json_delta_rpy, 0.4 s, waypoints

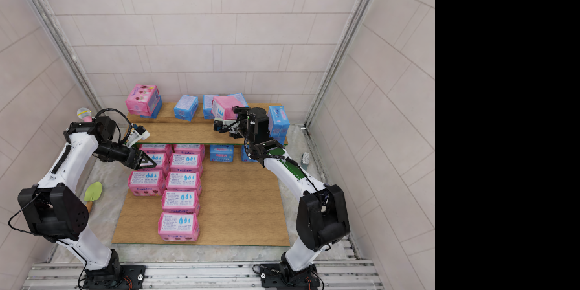R 501 -122 309, 90 39 -21, -29 16 -94, 69. L 335 198 231, 8 -74 -67, 59 57 -56, 92. Camera -105 -59 860, 64 0 -77, -1 -100 -1

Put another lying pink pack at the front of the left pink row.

{"right": {"position": {"x": -71.9, "y": 37.8, "z": 11.7}, "rotation": {"roll": 10.1, "pitch": 6.1, "yaw": 9.1}, "grip": 0.30}, "left": {"position": {"x": 3.4, "y": -23.0, "z": 41.0}, "rotation": {"roll": -1.2, "pitch": 5.9, "yaw": 12.9}}}
